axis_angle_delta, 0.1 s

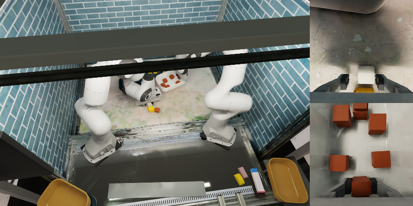R 517 -229 36, -3 0 -100, 92 38 -3, 32. L 273 51 25, -1 1 -100, 19 -98 -2, 50. Camera -571 113 1191, 59 -8 -81, -13 -99 0

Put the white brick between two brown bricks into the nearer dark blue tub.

right position: 0.7 0.2 0.0; rotation: -0.13 -0.83 -0.55 1.8; gripper: 4.6
left position: 0.7 -0.8 -1.1; rotation: -0.71 -0.70 -0.05 0.7; gripper: 4.7
